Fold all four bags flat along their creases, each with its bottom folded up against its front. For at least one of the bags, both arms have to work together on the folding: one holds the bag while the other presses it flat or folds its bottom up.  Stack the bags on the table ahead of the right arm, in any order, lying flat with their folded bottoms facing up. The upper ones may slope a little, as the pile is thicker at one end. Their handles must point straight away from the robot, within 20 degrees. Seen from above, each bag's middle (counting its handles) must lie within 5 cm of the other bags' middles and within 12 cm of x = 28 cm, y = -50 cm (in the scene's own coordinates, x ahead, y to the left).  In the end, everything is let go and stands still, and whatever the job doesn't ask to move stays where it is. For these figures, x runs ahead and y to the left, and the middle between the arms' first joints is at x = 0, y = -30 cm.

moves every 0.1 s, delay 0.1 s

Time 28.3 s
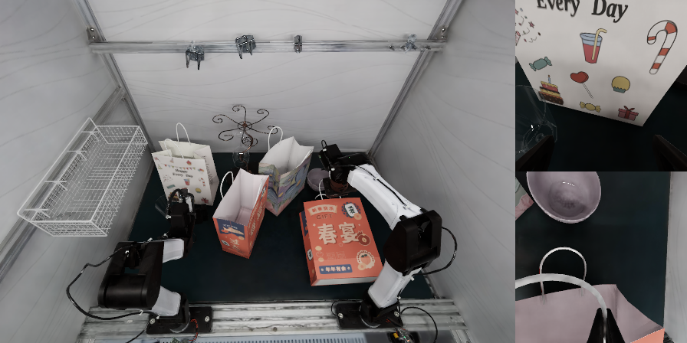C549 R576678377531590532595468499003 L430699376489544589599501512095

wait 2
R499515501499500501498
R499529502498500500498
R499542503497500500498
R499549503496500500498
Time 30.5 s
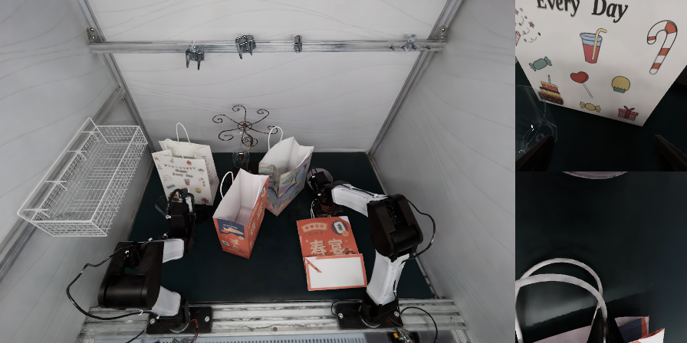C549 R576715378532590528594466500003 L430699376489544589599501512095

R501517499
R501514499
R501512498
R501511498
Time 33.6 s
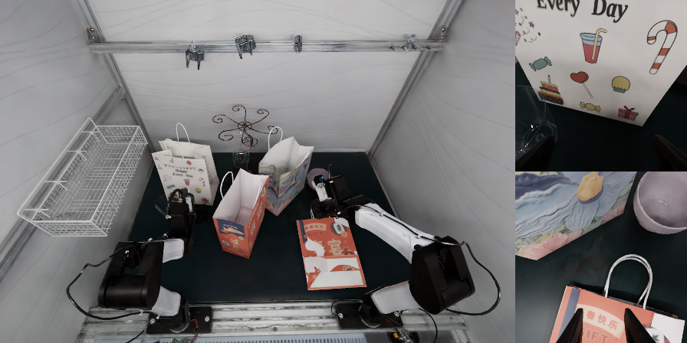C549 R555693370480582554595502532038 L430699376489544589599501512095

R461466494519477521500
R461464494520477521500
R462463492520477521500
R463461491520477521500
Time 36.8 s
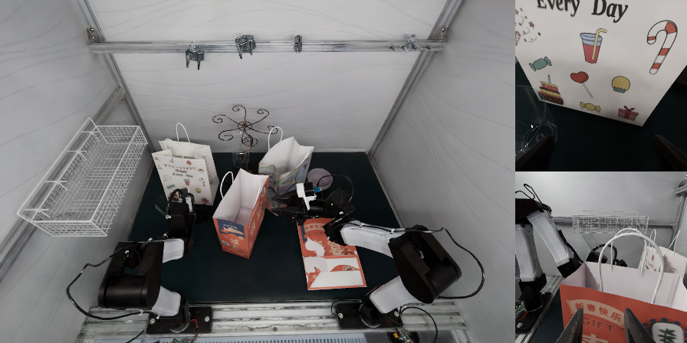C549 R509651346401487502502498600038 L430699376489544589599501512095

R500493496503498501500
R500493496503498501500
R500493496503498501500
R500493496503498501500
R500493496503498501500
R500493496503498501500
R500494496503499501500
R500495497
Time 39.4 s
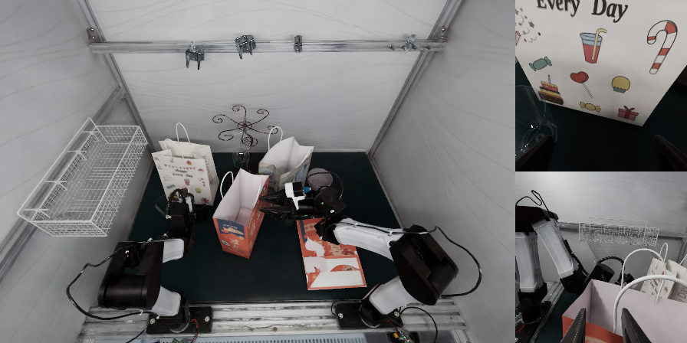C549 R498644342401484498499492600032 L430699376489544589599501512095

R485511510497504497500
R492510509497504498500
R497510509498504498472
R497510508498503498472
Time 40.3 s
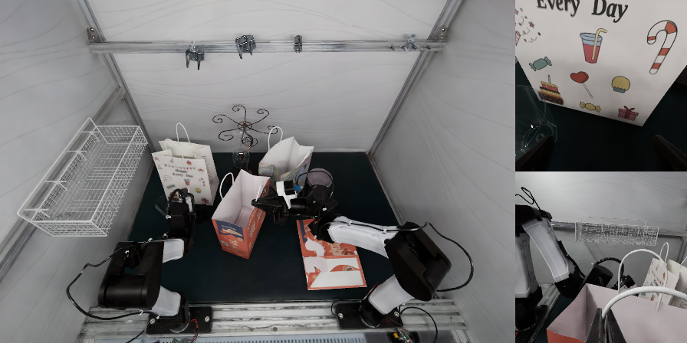C549 R493644343401485499500494600004 L430699376489544589599501512095

R494488505498502498496
R493479504498502498496
R493470502
R497474499
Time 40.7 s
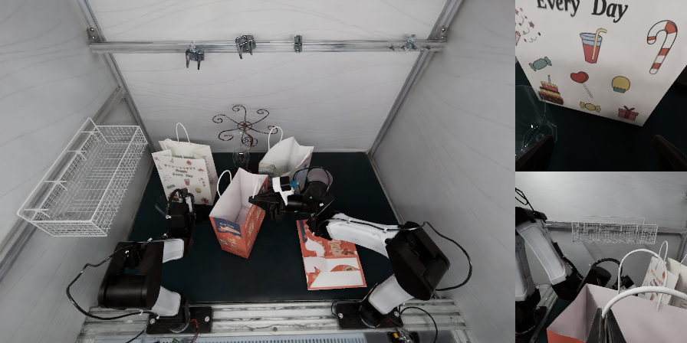C549 R491642345401487500501496600004 L430699376489544589599501512095

R501481497
R503489497
R503491498
R503490497
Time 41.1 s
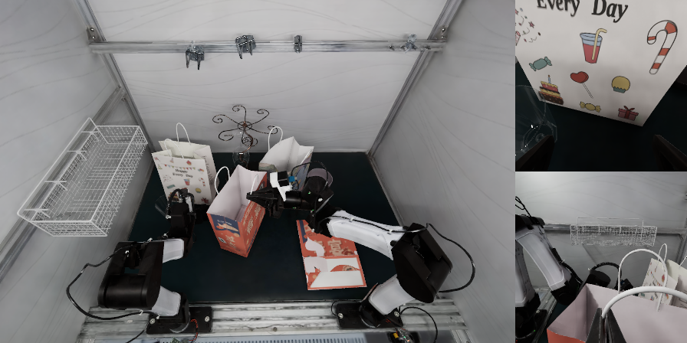C549 R490639345401488501501498600004 L430699376489544589599501512095

R503489497503501502496
R503488497503501502496
R503488497503501502496
R504488496503501502496
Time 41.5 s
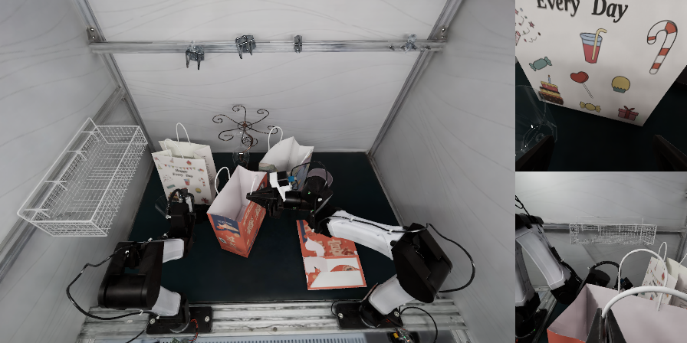C549 R490640346401489501502498600004 L430699376489544589599501512095

R503488496503500502496
R504487496503500502496
R504487496503500503496
R504487496503500503496
R504486496503500503496
R504486496503500503496
R504486496503500503496
R504487496503500503496
R504486496503500503496
R503487496503500503496
R503487496503500503496
R503487496503500503496
R503487496503500503496
R503487496503500503496
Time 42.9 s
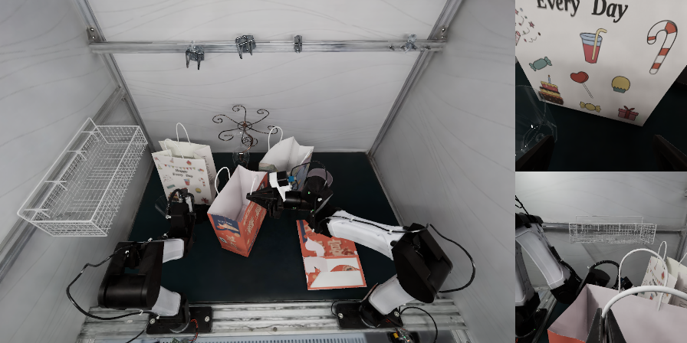C549 R490640346401489502502498600004 L430699376489544589599501512095

R503488496503500502496
R502492498
R501496499
hold
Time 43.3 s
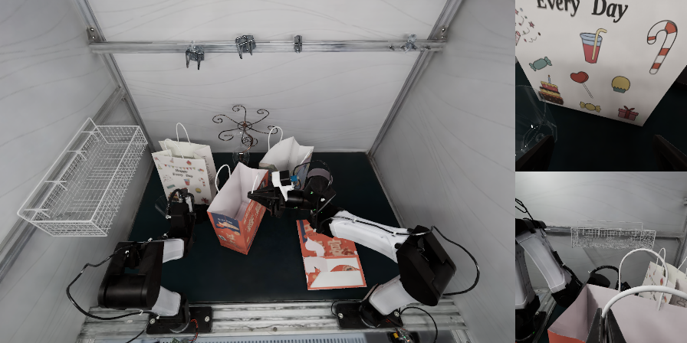C549 R491636345401487501502496600004 L430699376489544589599501512095

hold
hold
R509492496493504496496
R518483490487507493496
R524479488484509491496 L507487502502499500495
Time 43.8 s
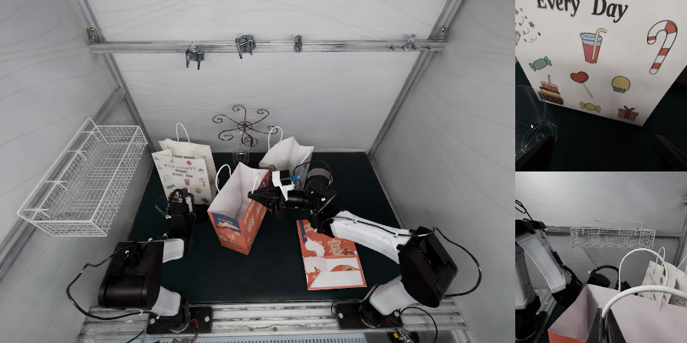C549 R492635344401488503503498600004 L430699376489544589599501512095

R525483491482510490496 L514474503504499500495
R519498498479510488496 L519463505506498500500
R519511504476511485496 L516452507508496500460
R521516506476511484496 L511453506507493500460
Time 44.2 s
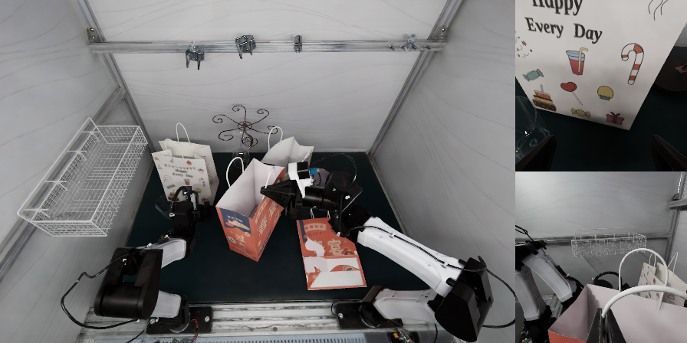C549 R500622338401492512511505599004 L436692377491540591600501510082

R524513505478511485496 L508459503505492500466
R528511504479512486496 L503459502505491500487
R530512504480512486496 L498458501505490500493
R530515504480512486496 L495457501505489500500
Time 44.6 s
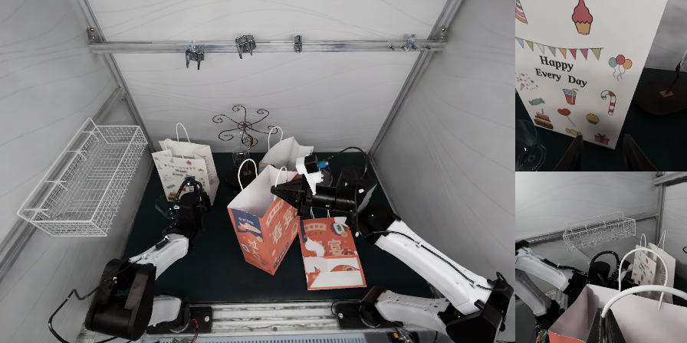C549 R508619337403505522522519596004 L440678379487533594599500514040

R531518505480512486497 L492455501506489500500
R532521505480512485496 L490455500506488500500
R532522505481512486496 L488456499506488500500
R533524506481512486497 L487455502506488500500
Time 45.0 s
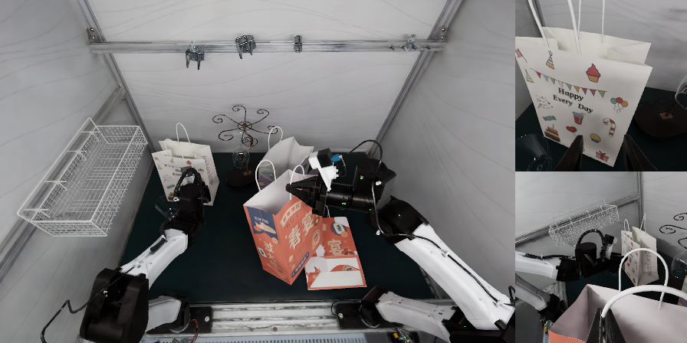C549 R517618338407518532536528589004 L440664380478525594597499523040

R534526508481513485496 L486454504506488500500
R531526508483511487496 L487460504505490500500
R532530511483512486497 L486468511504491500500
R534536516481512485497 L485477518503492500500
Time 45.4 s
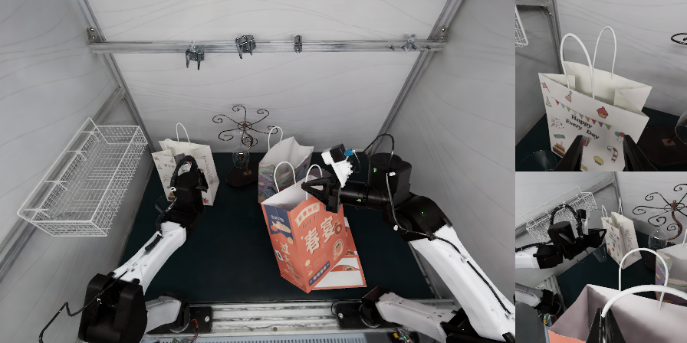C549 R528620340415532542551534579004 L437650382470518594595496531040

R526533514483509487497 L488487517501494500500
R525535518483509487497 L490495510500495500500
R525538519482509488497 L494497503
R523535519483508489497 L496497501
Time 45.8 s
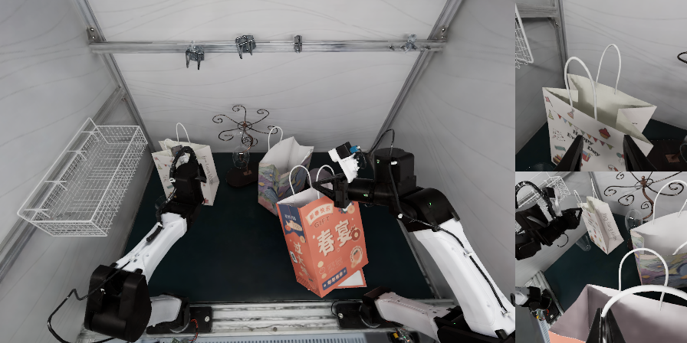C549 R537625345424546547564537568004 L435646387466516593593495535040

R524537522483509490497 L496497501
R522538523482508490497 L497497501
R522537524483508491497 L497497501
R521539525483508491497 L497497501
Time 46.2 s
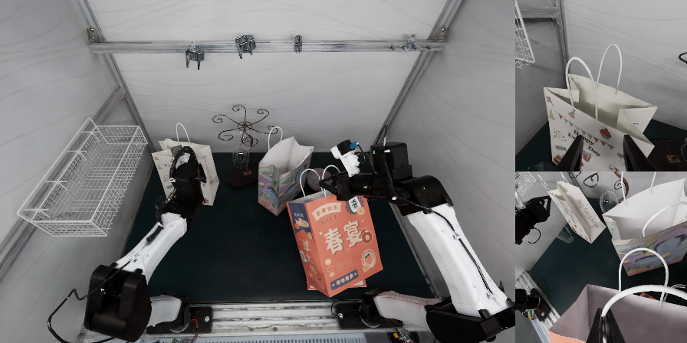C549 R544633353434559547574538555004 L434646387465516592593495536040

R521542525482508492497 L497497501
R521542526482508492497 L497497502
R519544527482508493497 L497498501
R517546526482508493497 L498500501
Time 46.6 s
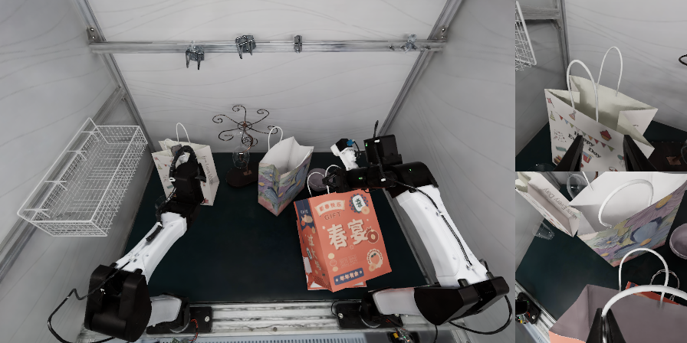C549 R550643362444570544582539542004 L434645387465515592593495536040

R516546525481508493497 L498502501
R512536517485506495497 L498502501
R511537516485507495497 L498502501
R509540515484507495497 L498501500
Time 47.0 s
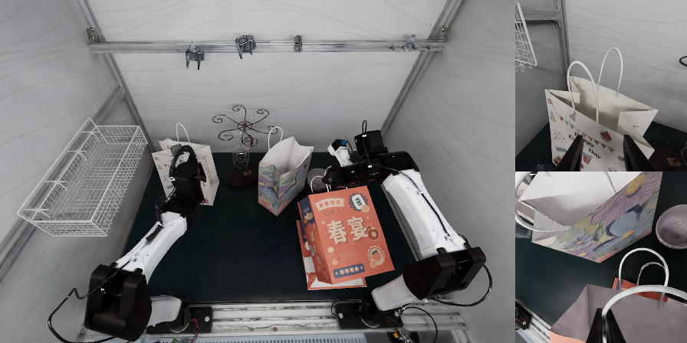C549 R554653370452579539587538532004 L434645387464515592593495537040

R509545519483508495497 L498501500
R508542515484507496497 L499501500
R507539511485507497497
R506532509488507497497
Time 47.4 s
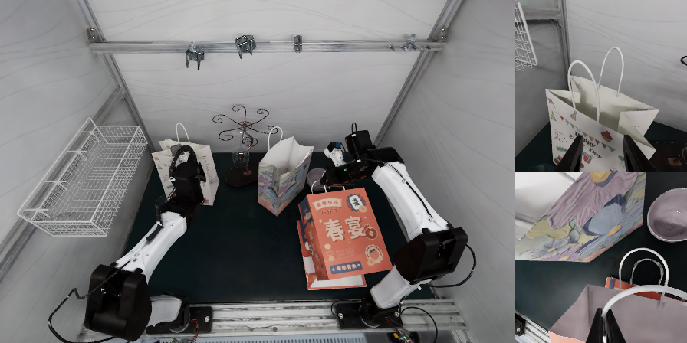C549 R556663376458585533590536523004 L434645387464515592593495537040

R505530509489506498497
R504530508489506498497
R503527506490505498497
R502524505491504499497
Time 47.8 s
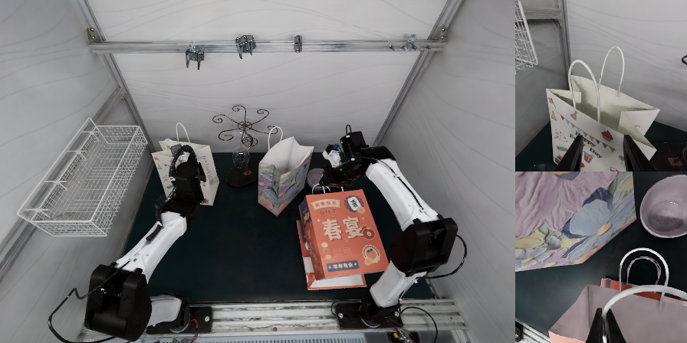C549 R557669379462588529592534517004 L434645387464516592593495537040

R503521504492503499497
R503521504492503499497
R502521503491503499497
R502522503491503499497
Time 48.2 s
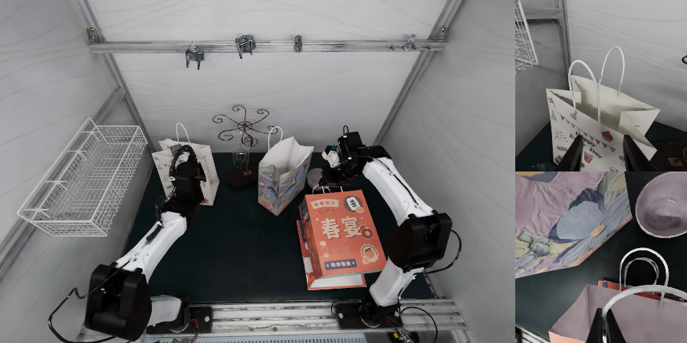C549 R557671381464589528593533514004 L434645387464516592593495537040

R502520501492503499497
R502518498492502500497
R502516497493502500497
R501516497493502500497
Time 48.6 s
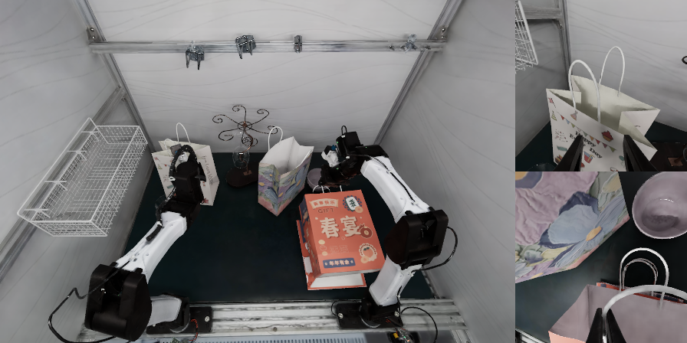C549 R557673382465590528594533512004 L434645387464516592593495537040

R501516497493502500497
R501516496493501500497
R501516496493501500497
R501515496493501500497
R501516496493501500497
R501516496493501500497
R501516496493501500497
R501516496493501500497
R500516495492501501497
R500515495493501501497
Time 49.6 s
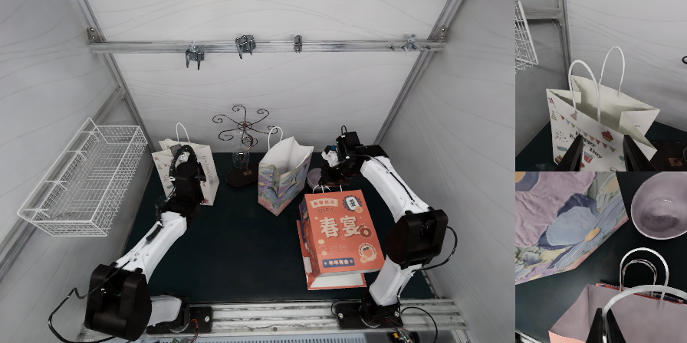C549 R558673382466590528594532511004 L434645387464516592593495537040

R501511495494501501497
R500507494495500501497
R500507494495500501497
R500507494495500501497
R500507494496500501497
R500507495496500501497
R500507495496500501497
R500507495496500501497
R500507495496500501497
R500507495496500501497
R500507495496500501497
R499506495496500501497
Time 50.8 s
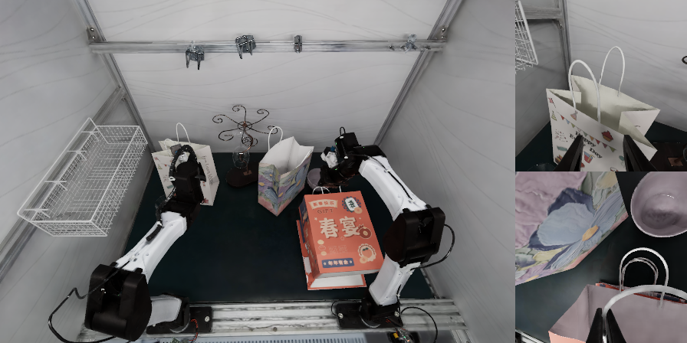C549 R557675382466590526594533510004 L434645387464516592593495537039

R499506495496500500497
R499504496
R500502497
hold
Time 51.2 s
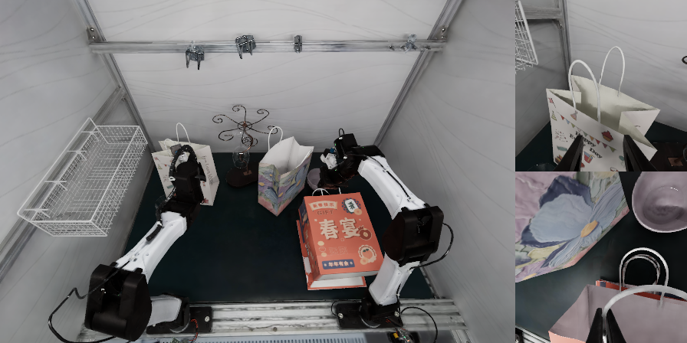C549 R557676381466591523594533509004 L434645387464516592593495537039

hold
hold
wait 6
R500513500 L495499513501501500500
R500526500 L490498525501502500500
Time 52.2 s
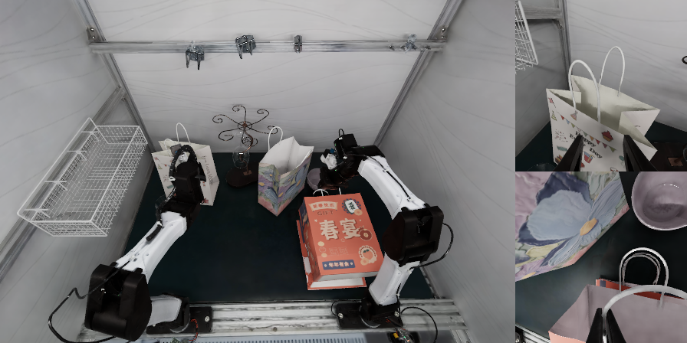C549 R557677381466591522594533509004 L433645387464516592593495538039

R500536501501501501497 L487499533502502500493
R499534504504501501497 L490500533502503500493
R498528510506501501497 L494499527502504500492
R498525512507501501497 L496498523502503500495
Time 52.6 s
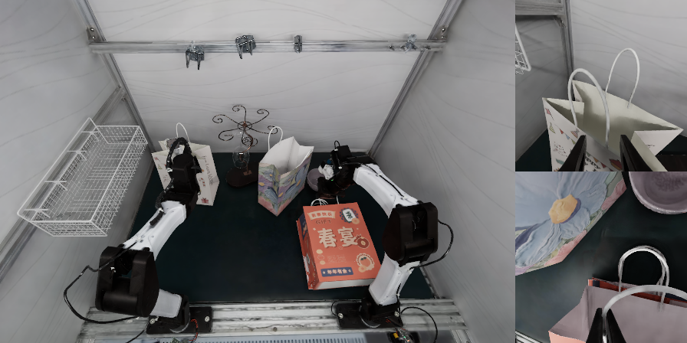C549 R558690378466593517594533506004 L427647396461517591591495540032

R499525511507501501497 L499496514502503501500
R499528511506500501497 L502495508502503501500
R499529511505500501497 L504495503502503501472
R499529511505500501497 L504495502502503501472
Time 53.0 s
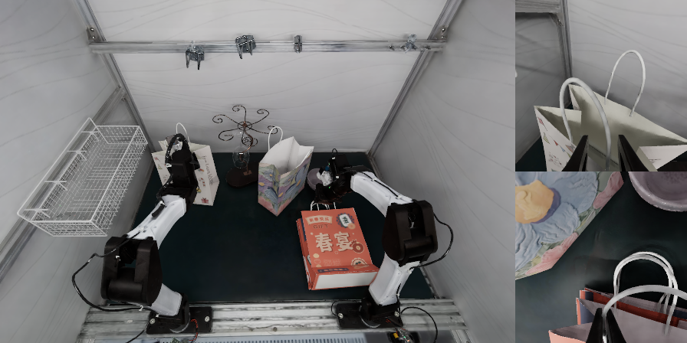C549 R558700379466592520594533507004 L426648400462518591592495540021

R498522510504500500497 L503495502502502501489
R498519510504500500497 L503490505
R499516510504500500497 L503485508
R500516508504500500497 L503482509
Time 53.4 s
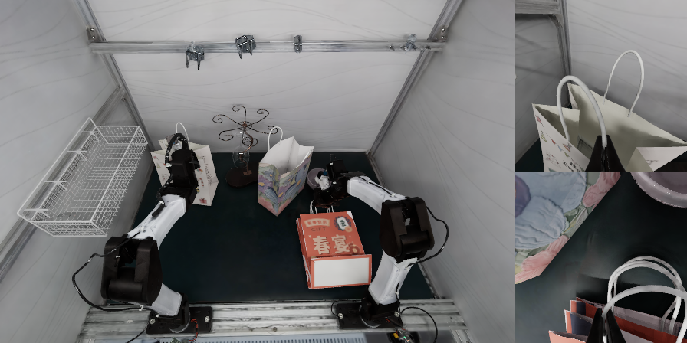C549 R558707380466592520594534507004 L426647401462517591592494539003

R500514506503500500497 L503487506
R500513506 L502495503
R500512506 L502502502
R500512506 L502503502
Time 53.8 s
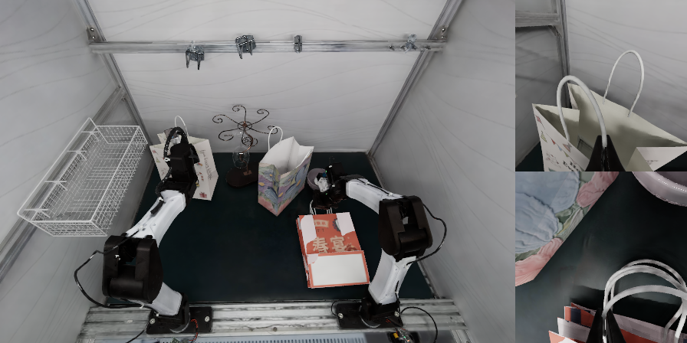C549 R558710380466591521594534507004 L426642402462515591592493539003

R500513505 L502501502
R500514505 L502500501
R500515504 L502499501
R500515504 L502498501
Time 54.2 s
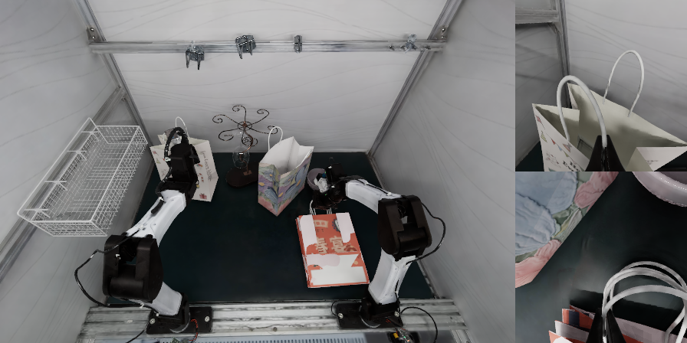C549 R557711381465591522594534507004 L426643403462516591592494539003

R501514504 L502498501
R501514504 L502498501
R502514504 L502498501
R502514504 L502498501
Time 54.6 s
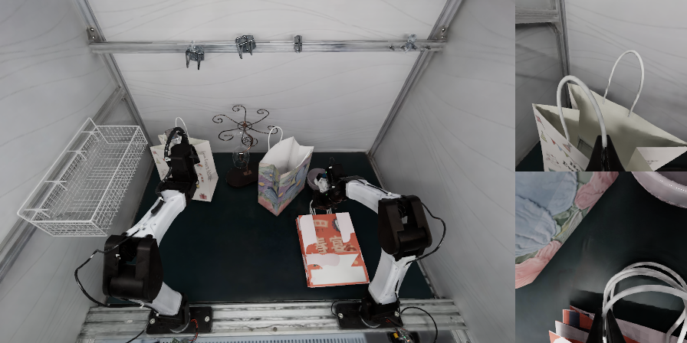C549 R557711381465591522593535507004 L426643403462516591592494539003

R502514503 L502498501
R502514504 L502498501
R502514504 L501498501
R501514503 L501498501
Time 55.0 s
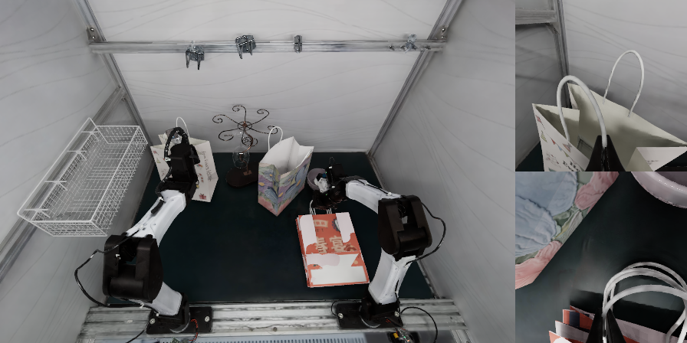C549 R557711381464591522593535507004 L427643403463516591592495538003

R502514503
R502514503
R502514503
R502514503
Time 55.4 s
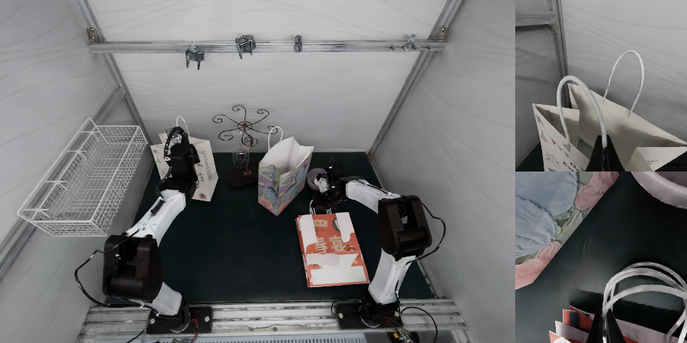C549 R557711381464591523593535507004 L427643403463516592592495538003

R501504502 L500502498500508501498
R501494500 L500502495501516503498
R501493500501500498514 L502502490501523505498
R502493500501499498507 L508499485503527506498
R502492501 L519488479505530505498
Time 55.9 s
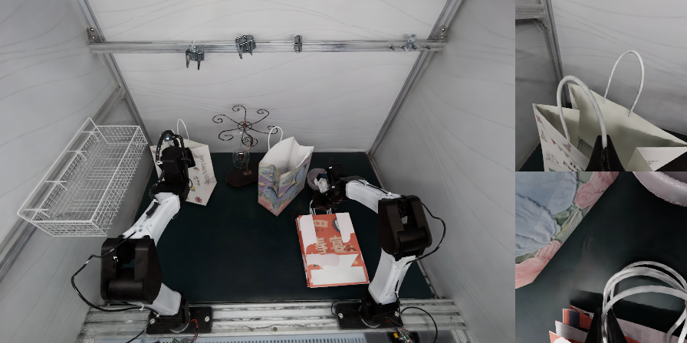C549 R557711380464591522593535506010 L424646402474518595596498527003

R502490503503499498500 L526481476507531503498
R503478503504499499500 L532480469506532501498
R505467502505499499500 L535480464506532500498
R503457501507498500500 L537484459503530499498
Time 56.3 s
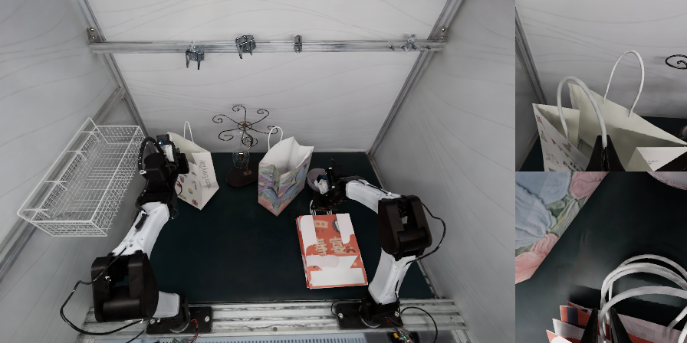C549 R558712378465592519594535505011 L427642396500513599600499500003

R499450501511497502500 L539490456500528498498
R498452500512497502500 L536497458497524497498
R494458499513495504505 L534504457495521497498
R491465496514494505505 L532510457494520498498
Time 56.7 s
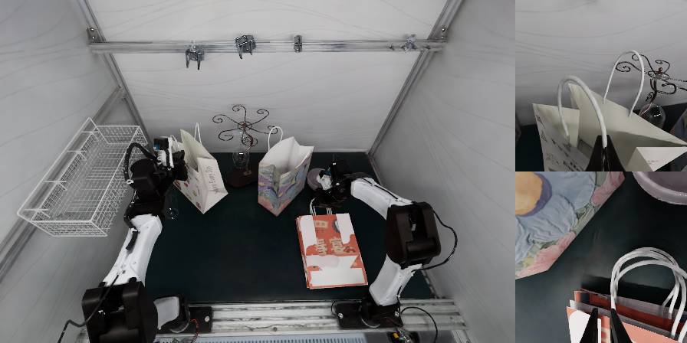C549 R558701378463590524593536508012 L436635385524509597597498476003

R488470494515493507500 L532513455493519498498
R491477496513494505500 L524512466494514498498
R489475500516494506523 L525514466494515499498
R486474502519493507523 L526518465494516500498
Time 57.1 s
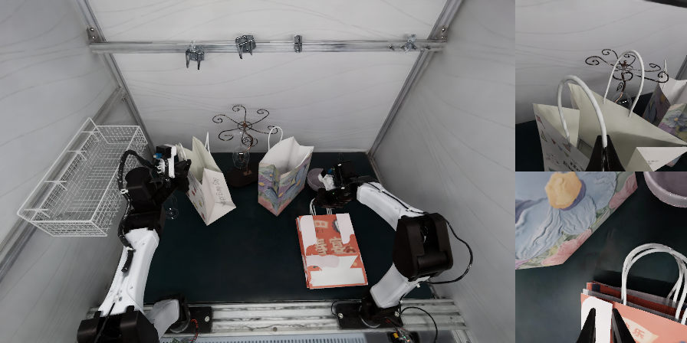C549 R556696375458586529591540513020 L443634374539511591592496461003

R483472499520492509512 L529521460493518500498
R480467499523491510500 L533519458494520501498
R478464500526490511500 L536518458495521501498
R480466500524491509500 L534519464495520501498
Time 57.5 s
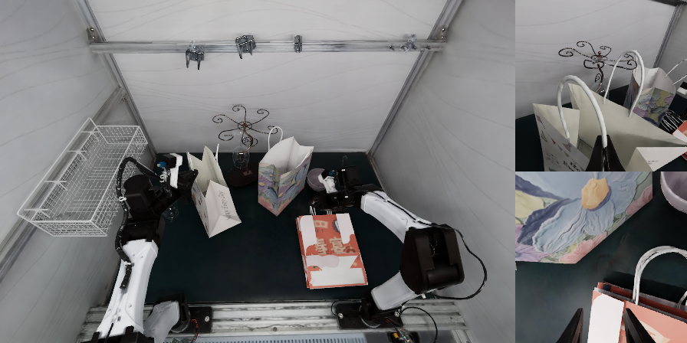C549 R553692372450579537587544522038 L450636364553514584585496447003

R479463500526490510500 L537521466495522500498
R478460499528490511500 L540520467495524500499
R482465499524491509500 L534517472495520500498
R481462498526490510500 L537514473495521500498
